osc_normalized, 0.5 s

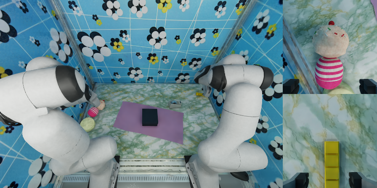R 587 -504 56, -2 0 -100, 97 -24 -2, 54. L 398 466 138, 0 0 -100, -47 -88 0, 78. Camera -114 66 881, 63 1 -77, 0 -100 -1

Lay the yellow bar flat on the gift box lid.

[-0.001, -0.003, -0.121, 0.000, 0.000, 0.000, -0.38, 0.000, 0.000, 0.000, 0.000, 0.000, 0.000, -0.99]
